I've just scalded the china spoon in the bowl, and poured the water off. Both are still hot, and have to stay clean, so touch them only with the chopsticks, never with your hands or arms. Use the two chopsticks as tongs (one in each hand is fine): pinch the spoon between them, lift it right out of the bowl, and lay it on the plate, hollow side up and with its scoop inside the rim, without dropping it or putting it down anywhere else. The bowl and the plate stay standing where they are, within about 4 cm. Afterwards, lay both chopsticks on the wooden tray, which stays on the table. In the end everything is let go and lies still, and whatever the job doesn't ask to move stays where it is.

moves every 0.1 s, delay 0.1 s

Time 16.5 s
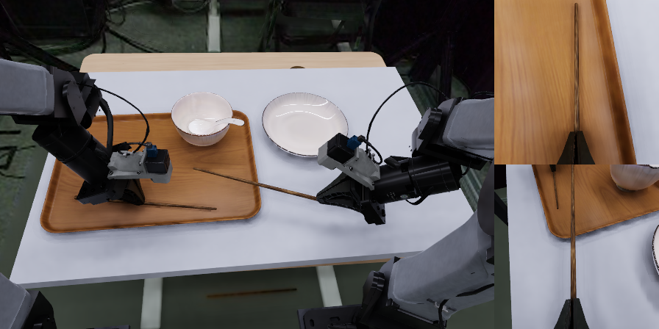C553 R530623326424564512519504598004 L455636325546588492495494400004

R482498502504494499497 L507493510506501495497
R485497504504496500497 L507493510506501495497
R488496505504497501497 L507494510506501495497
R491494506504499501497 L507493510506501495497
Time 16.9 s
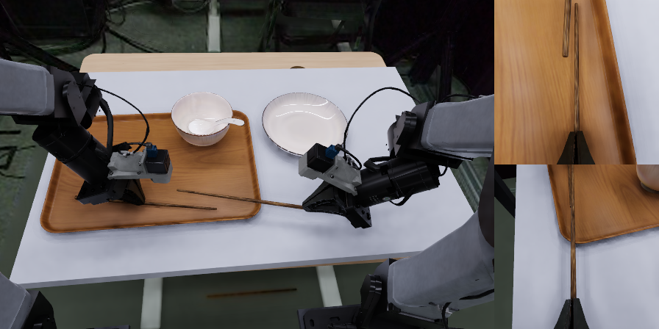C553 R524626323426567504510505599004 L455636326546588493495494400004

R492494507505499501497 L507494507505501496497
R493496507505499500497 L506494505503501497497
R493497507505499499497 L505494504503501497497
R493497507504499499497 L504494504503500497497
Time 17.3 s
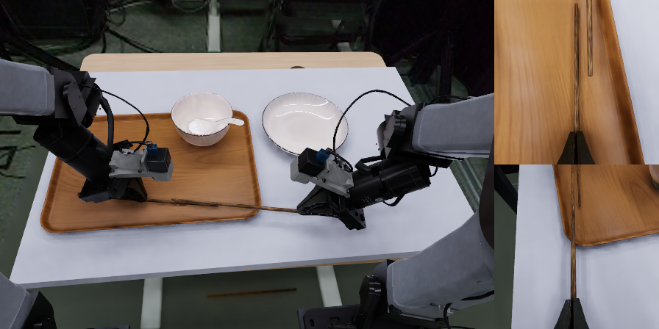C553 R522628322428569501506505600004 L456636327548588495494497400004

R494496507504500499497 L503495503
R495494508505501501497 L502496502
R496492509505502502497 L501496501
R497490510505501503497 L499497501
